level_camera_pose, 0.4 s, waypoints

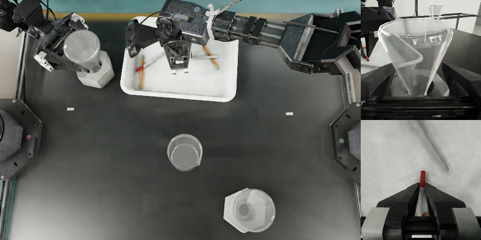R -4 797 395, 10 99 1, -6 -1 100, 6. L -240 726 361, 82 -7 -56, -56 -2 -83, 67. Camera 813, -1 96 26, 100 1 0
R499699349510599501494499600006 L440682340582493444444498417067

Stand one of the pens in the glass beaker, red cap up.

R499699349512599501495500600000 L428674347590516459459496409068
